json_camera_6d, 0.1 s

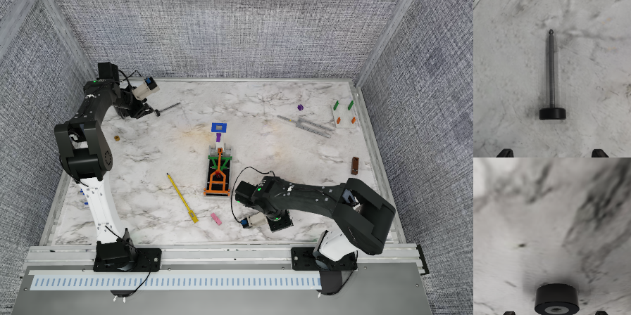R 147 198 916, 32 39 86, -25 -85 47, 50. L -335 -195 1049, 38 0 92, 56 80 -23, 50. Camera 923, 2 -48 -87
{"right": {"position": [0.147, 0.198, 0.916], "rotation": [-0.913, 0.367, 0.178, -0.248, -0.846, 0.472], "gripper": 0.050}, "left": {"position": [-0.335, -0.195, 1.049], "rotation": [0.734, -0.605, -0.307, 0.561, 0.796, -0.229], "gripper": 0.050}}

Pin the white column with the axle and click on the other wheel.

{"right": {"position": [0.149, 0.199, 0.923], "rotation": [-0.911, 0.370, 0.181, -0.254, -0.850, 0.461], "gripper": 0.051}, "left": {"position": [-0.335, -0.195, 1.049], "rotation": [0.734, -0.605, -0.307, 0.561, 0.796, -0.228], "gripper": 0.050}}
